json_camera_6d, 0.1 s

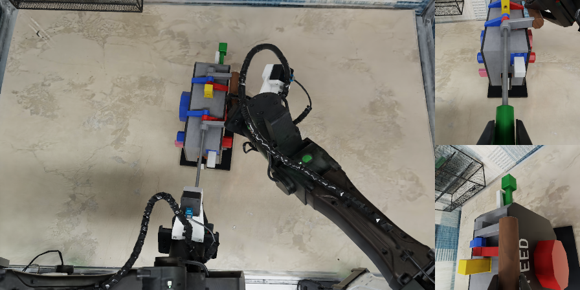R 35 -88 837, -40 -54 74, 75 27 60, 18. L -43 112 776, 9 -69 72, 99 11 -1, 16. Camera 1002, 1 -30 -95
{"right": {"position": [0.035, -0.088, 0.837], "rotation": [0.525, -0.795, -0.303, 0.754, 0.269, 0.600], "gripper": 0.018}, "left": {"position": [-0.043, 0.112, 0.776], "rotation": [0.075, -0.719, -0.691, 0.994, 0.113, -0.010], "gripper": 0.016}}

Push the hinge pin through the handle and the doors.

{"right": {"position": [0.035, -0.088, 0.837], "rotation": [0.525, -0.795, -0.303, 0.753, 0.269, 0.600], "gripper": 0.000}, "left": {"position": [-0.041, 0.104, 0.778], "rotation": [0.061, -0.722, -0.690, 0.994, 0.109, -0.026], "gripper": 0.000}}
